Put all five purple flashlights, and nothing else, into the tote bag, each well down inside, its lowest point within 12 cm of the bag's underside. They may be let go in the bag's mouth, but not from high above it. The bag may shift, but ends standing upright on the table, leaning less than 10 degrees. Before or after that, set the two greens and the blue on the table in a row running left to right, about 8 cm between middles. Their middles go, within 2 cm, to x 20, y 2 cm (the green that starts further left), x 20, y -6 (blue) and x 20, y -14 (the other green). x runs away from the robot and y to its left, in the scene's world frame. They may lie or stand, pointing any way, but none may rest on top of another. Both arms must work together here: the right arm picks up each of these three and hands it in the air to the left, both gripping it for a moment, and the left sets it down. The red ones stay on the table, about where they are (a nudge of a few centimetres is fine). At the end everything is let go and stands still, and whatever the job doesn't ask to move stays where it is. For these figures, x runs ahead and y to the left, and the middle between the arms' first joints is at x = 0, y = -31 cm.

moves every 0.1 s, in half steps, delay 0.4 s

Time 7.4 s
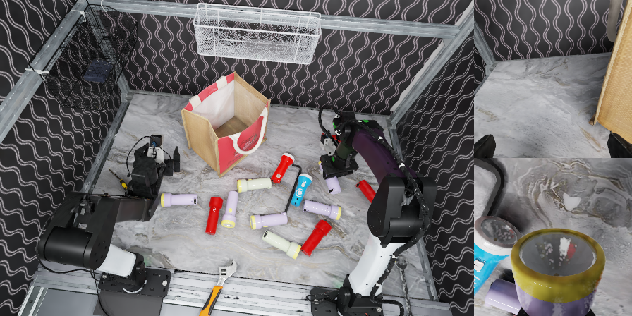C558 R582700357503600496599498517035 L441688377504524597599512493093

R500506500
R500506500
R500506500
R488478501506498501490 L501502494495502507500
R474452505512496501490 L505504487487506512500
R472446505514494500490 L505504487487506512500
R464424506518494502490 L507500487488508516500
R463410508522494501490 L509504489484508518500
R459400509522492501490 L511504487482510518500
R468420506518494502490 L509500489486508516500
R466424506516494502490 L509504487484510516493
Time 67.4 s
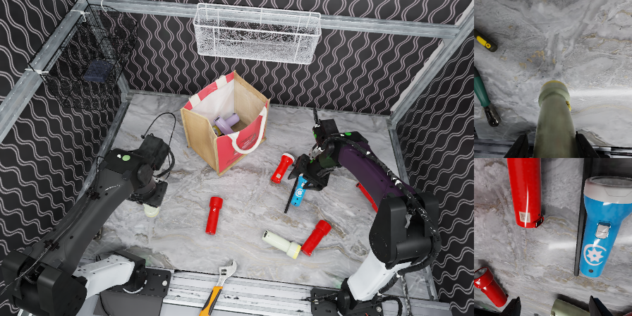C558 R553695350466594501585531458057 L438681330487598516597516480040

R551534506499506476500 L502534502498500484490
R545532505497504478500 L506532501499502488490
R541530503498504480500 L508528501499504492490
R541530503496504480500 L508524501501504492490
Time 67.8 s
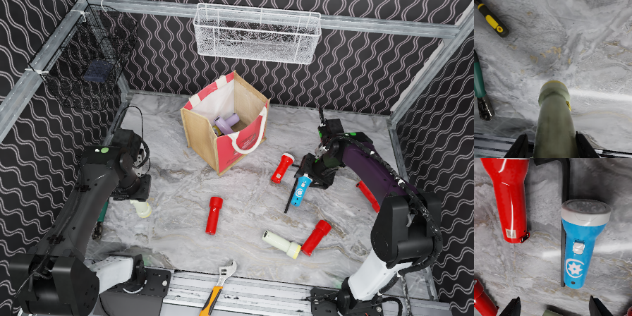C558 R559696352472596505587528459057 L430684332494599511600506498040

R540530501496506480500 L508524499501504492490
R538530502496506480500 L508524497499504494490
R534528500496506482500 L508522497499506494490
R526524501496504484500 L508520497499504494490
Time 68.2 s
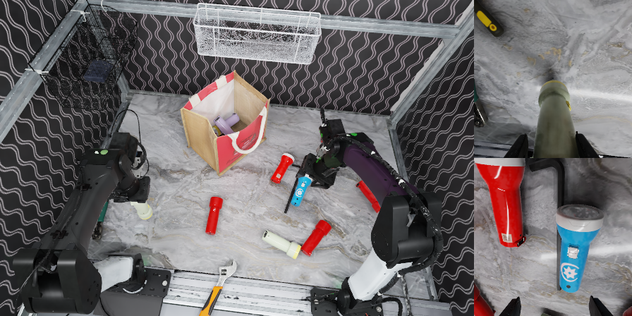C558 R560697352473596505587527459057 L429687332497599510600503499040

R518516500497502490500 L508516497499504494490
R510508501499502494500 L508512497499504494490
R504502502 L508508497499504494490
L507508495499502494490
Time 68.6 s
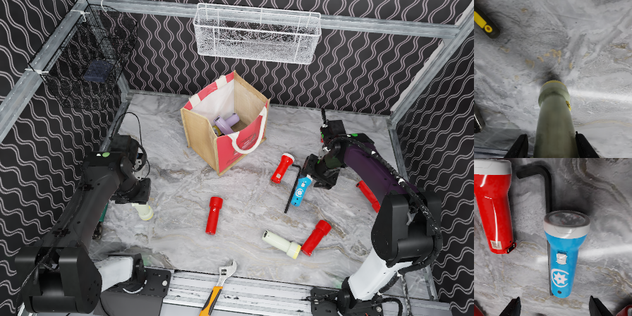C558 R563699352478597505588522458057 L429691332497599510600503498040

L509508493497502494490
L509508493497502494490
L507504493497502494490
L505502495
